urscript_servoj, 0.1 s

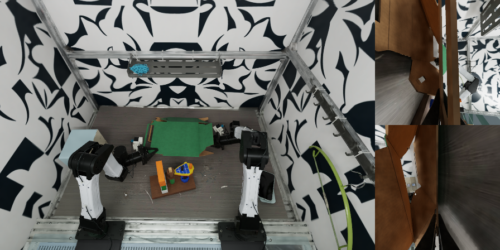R joints -4 137 91 -39 -62 3, 449 -183 30, 10 88 -46, -1 -46 -89, 2. L joints -11 121 32 80 51 -79, 365 102 85, 47 -88 -10, 0 -12 99, 2. Camera -114 -63 914, 62 0 -78, 1 -100 1
servoj([-0.0649, 2.3872, 1.5892, -0.6768, -1.0881, 0.0600]) # right
rq_move(248) # right
servoj([-0.1946, 2.1142, 0.5578, 1.4031, 0.8872, -1.3860]) # left
rq_move(248) # left

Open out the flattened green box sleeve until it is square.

servoj([-0.0629, 2.2844, 1.3764, -0.4558, -1.1082, 0.1677]) # right
rq_move(255) # right
servoj([-0.1504, 2.0514, 0.6318, 1.2904, 0.9783, -1.4018]) # left
rq_move(255) # left
